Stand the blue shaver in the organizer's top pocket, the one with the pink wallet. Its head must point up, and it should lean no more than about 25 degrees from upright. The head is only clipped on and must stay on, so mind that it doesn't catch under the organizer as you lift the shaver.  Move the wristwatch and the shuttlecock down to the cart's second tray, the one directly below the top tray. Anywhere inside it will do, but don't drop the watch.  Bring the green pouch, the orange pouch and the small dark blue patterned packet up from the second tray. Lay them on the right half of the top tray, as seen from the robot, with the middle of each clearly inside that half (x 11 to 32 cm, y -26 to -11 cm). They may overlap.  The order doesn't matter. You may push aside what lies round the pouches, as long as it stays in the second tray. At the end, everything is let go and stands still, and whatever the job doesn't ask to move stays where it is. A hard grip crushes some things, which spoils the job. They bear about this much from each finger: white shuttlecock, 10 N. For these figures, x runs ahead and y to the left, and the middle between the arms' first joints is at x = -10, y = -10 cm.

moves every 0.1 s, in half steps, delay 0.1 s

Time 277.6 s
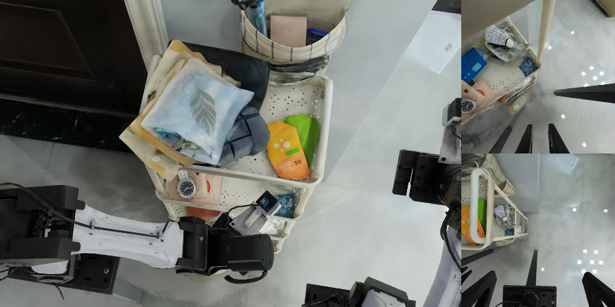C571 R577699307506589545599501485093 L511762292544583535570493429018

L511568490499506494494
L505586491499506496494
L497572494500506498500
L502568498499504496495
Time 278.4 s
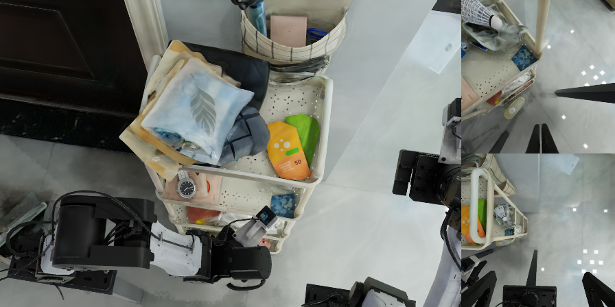C571 R577699307506589545599501485093 L512786291545582535570493429004

L515552532500492490500
L517564542500488490500
L520560562500482490495
L530544572500478484495
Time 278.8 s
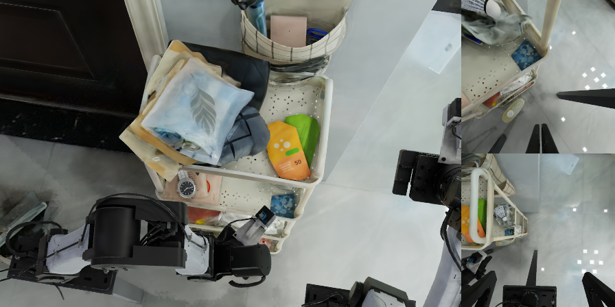C571 R577699307506589545599501485093 L513797294544582537572492431002

L535528571499478482500
L534524574499476482500
L530528574500474486500
L523528567498476488504
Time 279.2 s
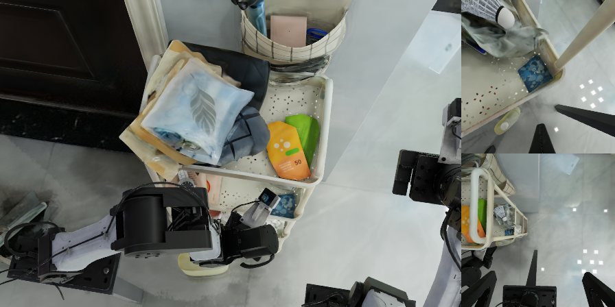C571 R577699307506589545599501485093 L519802305546578542579486440000

L521536568497478492500
L516538562493484497500
L512536549492488501500
L506536538491494505500
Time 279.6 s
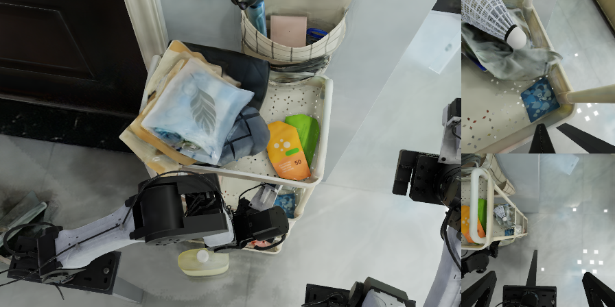C571 R577699307506589545599501485093 L525807316545576547585481450000

L501540522487498510500
L499544516486502512500
L492544511484502513500
L487542506486504514500
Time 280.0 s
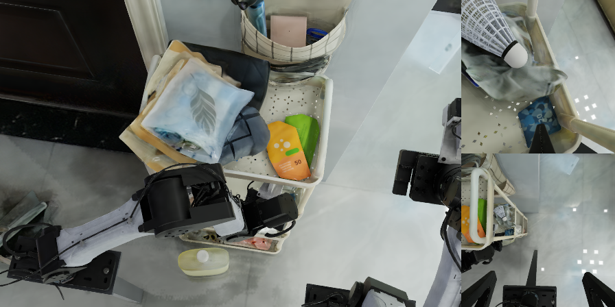C571 R577699307506589545599501485093 L530809322544577547586479454000

L486538502486506514500
L486536500488506514500
L486536500488506512500
L486536502488506512500
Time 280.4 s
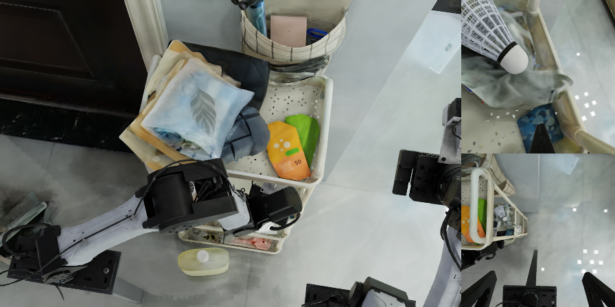C571 R577699307506589545599501485093 L531812324542579545587480455000

L484536500488506514500
L484530499490506512500
L481524495492506511500
L478522491493506509500
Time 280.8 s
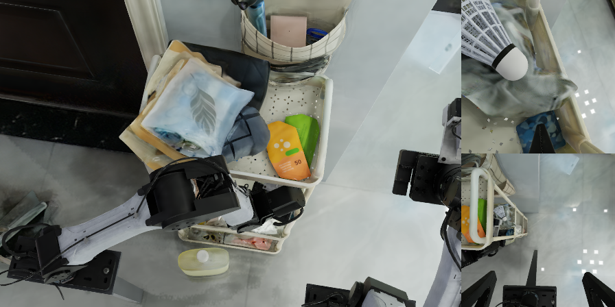C571 R577699307506589545599501485093 L532814325540581543587480455000

L479522493493506509500
L481520493493506509500
L481520493493506509500
L481518495495504507500
